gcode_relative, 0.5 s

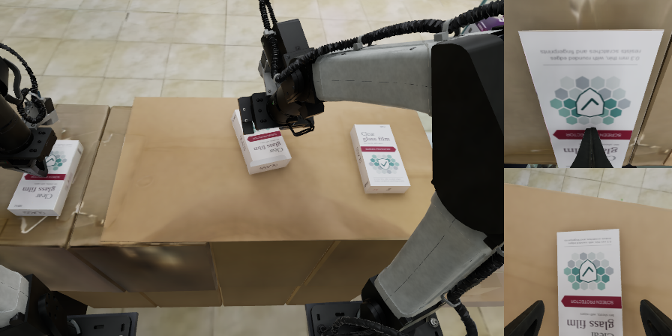R 382 -94 70, 45 19 -88, 21 -97 -10, 93. L 293 341 38, -3 0 -100, -5 -100 0, 0. Camera -52 -20 558, 55 -6 -84, -5 -100 4

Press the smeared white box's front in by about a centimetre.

T1 G91 G1 X0.0 Y0.0 Z0.0 A0.0 B0.0 C0.0 S93.8
T2 G91 G1 X0.4 Y0.0 Z-9.4 A0.1 B-0.1 C0.0 S0.0
